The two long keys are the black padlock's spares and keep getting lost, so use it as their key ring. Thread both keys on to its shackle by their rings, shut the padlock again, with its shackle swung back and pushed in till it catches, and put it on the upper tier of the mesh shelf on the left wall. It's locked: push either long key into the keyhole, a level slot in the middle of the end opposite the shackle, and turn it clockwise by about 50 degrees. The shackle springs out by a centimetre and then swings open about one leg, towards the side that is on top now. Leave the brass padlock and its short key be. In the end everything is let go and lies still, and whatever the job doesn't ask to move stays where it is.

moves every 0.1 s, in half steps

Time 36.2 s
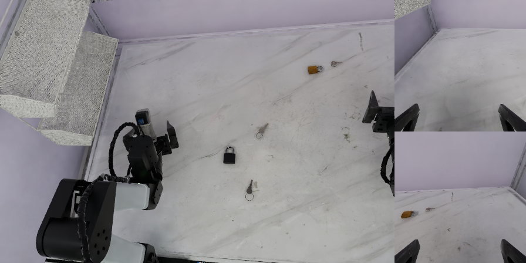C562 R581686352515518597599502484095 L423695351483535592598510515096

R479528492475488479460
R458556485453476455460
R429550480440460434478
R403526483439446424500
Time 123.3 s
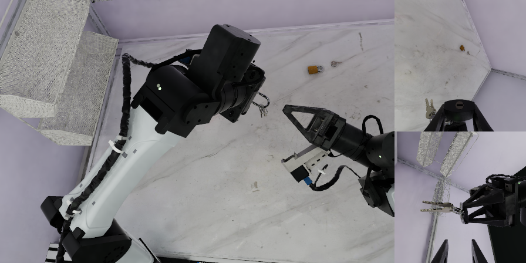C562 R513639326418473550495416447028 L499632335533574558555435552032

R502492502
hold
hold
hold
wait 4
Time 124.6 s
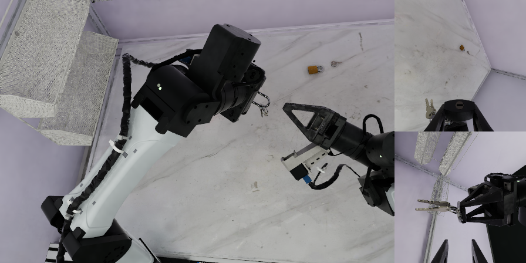C562 R512637326418471550496417445028 L499632335533574558555435552032

R480496520501504494500
R478506523499506494500
R480514522495506493500
R478516521495504494500
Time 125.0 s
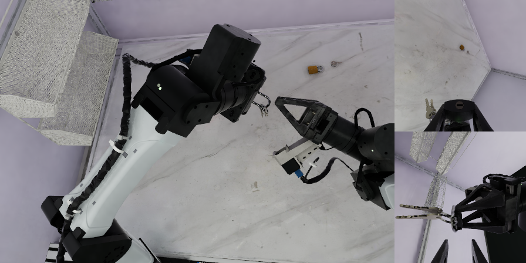C562 R509635328418470549495418442028 L499632334534574558555435552032

R486514518495504494500
R488512515496502496500
R485510514496502496500
R483506512
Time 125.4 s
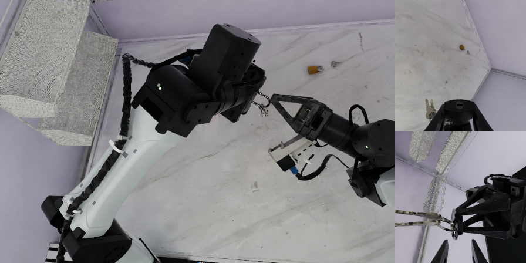C562 R507634329418470549495419442028 L499632334534574558555435552032

R481506512496500496500
R487510512
R493516511496500496500
R497518508495502494500
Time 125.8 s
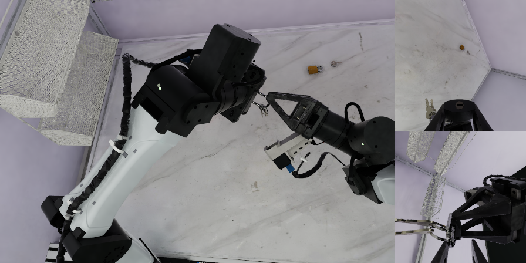C562 R505633330418470549495419442028 L499632334534574558555435552032

R497518506496502496500
R497514506
R499514506
R498514504
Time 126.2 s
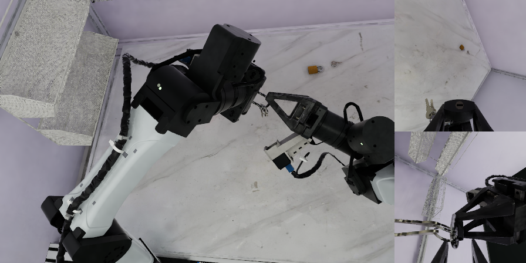C562 R505634330418471549495418442028 L499632334534574558555435552032

R498510504
R498508502
R498506500
hold
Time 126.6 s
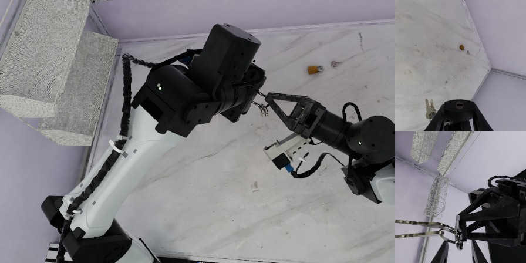C562 R505635331418472550494418443028 L499632334534574558555435552032

hold
hold
hold
R502500498500500500490
R502500498500500500490
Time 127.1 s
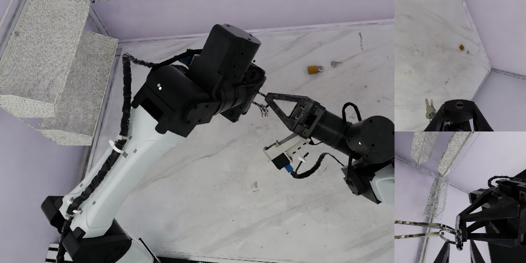C562 R505635331418472550494418443021 L499632334534574558555435552032

R502500496500500500489
R502500496500500500493
R502500496500500500484
R502500498500500500487
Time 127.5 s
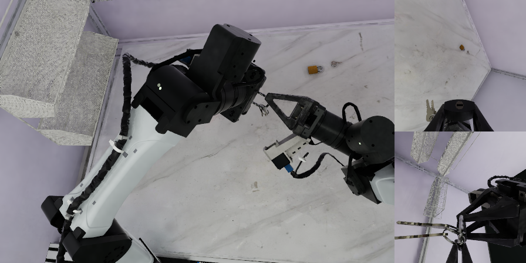C562 R505635331418472550494418443004 L499632335534574558555435552032

hold
hold
hold
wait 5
R502500498472488515497
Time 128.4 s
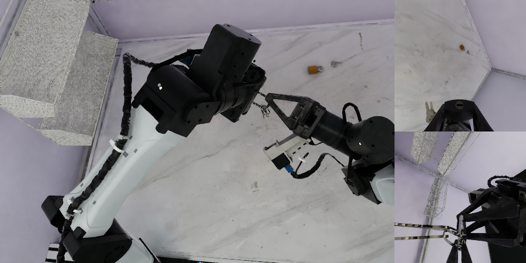C562 R505635331418472550494417444004 L500632334534574558555435552032

R500500496443478533497
R500500496417468548497
R502500498400462558497
R500500498389460565497
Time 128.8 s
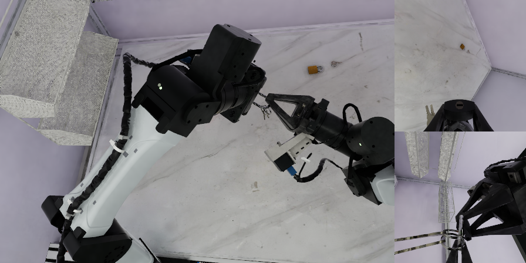C562 R505636330418472550516405474004 L500632334534575557555435552032

R502500498383458568497
R502498500381456570497
R500498500379456570497
R500498500379456572497 L496498502
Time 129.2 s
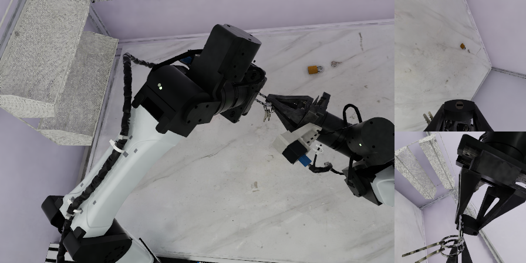C562 R504637329418473550545416529004 L500632334534575557555435552032

R500496500379456572497 L496498502
R500496500379456572497 L496498502
R500496500379456572497 L496498502
R500496500381456570497 L496498502
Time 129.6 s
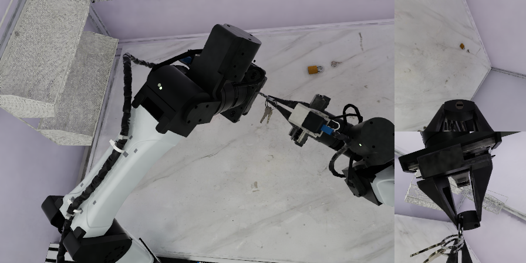C562 R504636328417474550556461573004 L500632334534575557555435552032

R500496500381456570497 L496500502
R500496500387458567497 L496500500
R500496500393460565497 L496500500
R500496500402464557497
